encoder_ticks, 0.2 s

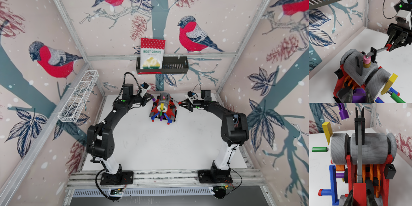R joints 2 110 78 -11 -68 -42, 447 -135 197, 24 93 -26, 97 -25 -1, 14. L joints -14 98 81 -10 44 20, 448 83 285, 47 -81 -35, -87 -50 0, 14. Camera -124 54 897, 64 1 -77, -1 -100 -2
2071,3298,2931,1918,1277,1574,14,1889,3166,2970,1930,2547,2277,14

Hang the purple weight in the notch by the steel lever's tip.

2087,3299,2948,1929,1292,1594,1,1889,3166,2970,1930,2547,2277,0
